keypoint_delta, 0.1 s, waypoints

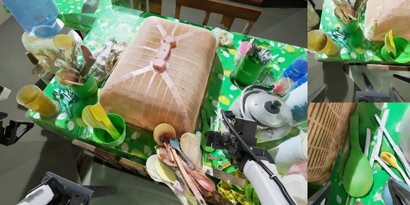R 267 689 196, -6 86 50, 100 8 -2, 85. L -406 454 174, 20 83 52, 94 -1 -34, 92. Camera 768, 0 89 46, 100 0 0

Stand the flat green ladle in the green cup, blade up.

R495512502497501499507499501 L500500501504500497496500500
